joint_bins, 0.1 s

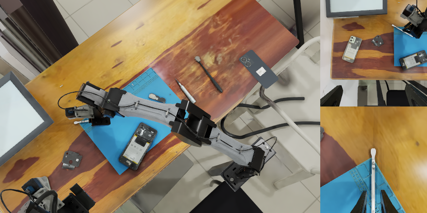R joints 29 144 124 -42 -13 -27, 495 97 42, 27 42 -87, 86 -51 2, 22. L joints 13 77 99 -84 5 11, 276 277 326, 48 2 -87, 2 -100 -1, 92. Camera 152 61 1090, 20 -17 -97, -65 -76 0

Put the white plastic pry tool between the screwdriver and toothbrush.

128 128 128 128 129 129 59 128 128 128 128 128 128 255
